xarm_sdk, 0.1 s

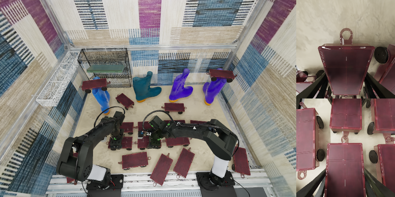R 210 65 42, -3 57 -82, 100 3 -1, 75. L 210 247 44, -3 0 -100, 100 -2 -3, 75. Camera -114 57 879, 63 0 -78, -2 -100 -2
right.set_servo_cartesian([209.9, 64.8, 42.2, -179.2, -34.6, 91.3])
right.set_gripper_position(684)
left.set_servo_cartesian([210.3, 246.6, 43.6, -178.1, 0.1, 89.1])
left.set_gripper_position(685)

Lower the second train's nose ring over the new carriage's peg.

right.set_servo_cartesian([209.8, 64.8, 41.8, -179.1, -34.5, 91.3])
right.set_gripper_position(585)
left.set_servo_cartesian([216.9, 245.4, 41.7, -179.6, 0.1, 89.5])
left.set_gripper_position(585)
